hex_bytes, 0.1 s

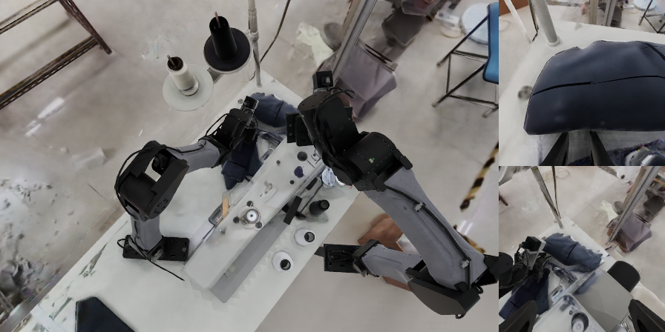R 130 584 272, -6 71 71, 100 -1 9, 90. L -19 867 387, 38 64 67, 87 -1 -49, 23. Camera 890, -2 97 25, 100 2 0

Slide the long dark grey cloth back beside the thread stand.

80080080080080080006583C7F5800801830807C56
